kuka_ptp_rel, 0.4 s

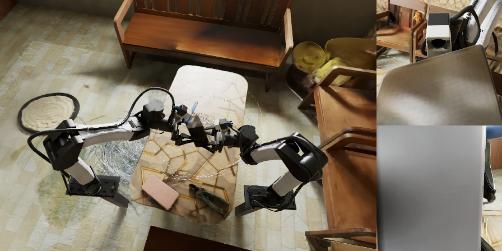R joints 40 95 24 73 -48 14, 199 -65 450, 3 100 3, 98 -2 -21, 67. L joints -52 95 57 21 40 -2, 207 -35 496, -4 -98 -22, -98 -1 21, 92. Camera -180 -16 1241, 48 1 -88, 6 -100 2

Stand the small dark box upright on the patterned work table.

R: PTP_REL {A1 0.00, A2 0.09, A3 0.00, A4 0.00, A5 0.00, A6 0.00}
R: GRIP(26.3)
L: PTP_REL {A1 0.04, A2 0.09, A3 0.32, A4 -0.38, A5 0.34, A6 0.18}
